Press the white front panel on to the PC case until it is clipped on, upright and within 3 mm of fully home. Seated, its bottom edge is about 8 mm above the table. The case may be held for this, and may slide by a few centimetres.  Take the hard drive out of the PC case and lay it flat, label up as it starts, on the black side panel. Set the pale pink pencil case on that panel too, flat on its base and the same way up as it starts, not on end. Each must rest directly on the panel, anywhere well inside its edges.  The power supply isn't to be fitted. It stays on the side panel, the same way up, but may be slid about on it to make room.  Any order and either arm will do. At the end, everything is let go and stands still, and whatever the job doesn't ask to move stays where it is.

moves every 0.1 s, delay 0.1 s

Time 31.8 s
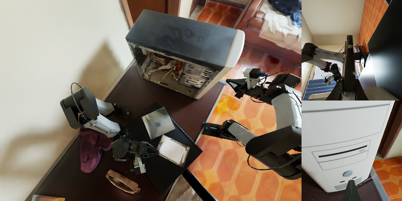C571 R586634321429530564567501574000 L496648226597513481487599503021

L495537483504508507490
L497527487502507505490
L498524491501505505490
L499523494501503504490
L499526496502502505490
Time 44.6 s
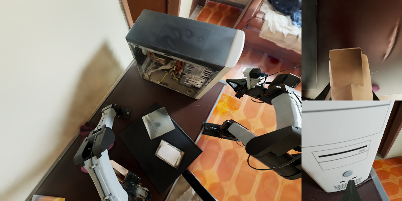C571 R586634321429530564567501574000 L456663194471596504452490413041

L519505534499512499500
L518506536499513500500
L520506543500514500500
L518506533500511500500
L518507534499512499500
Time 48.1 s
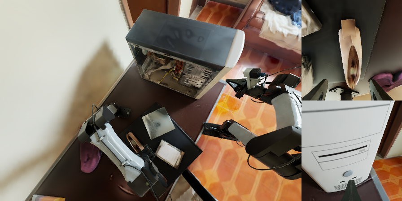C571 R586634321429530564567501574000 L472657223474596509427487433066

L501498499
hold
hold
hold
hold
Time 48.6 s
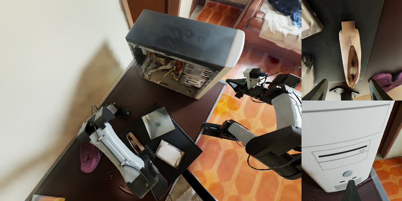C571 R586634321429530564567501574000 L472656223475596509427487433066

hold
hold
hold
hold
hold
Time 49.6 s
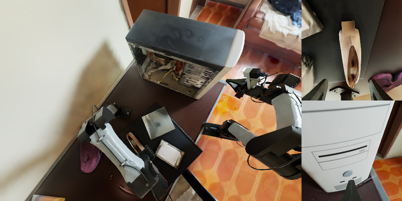C571 R586634321429530564567501574000 L472657223474596509427487433066

done
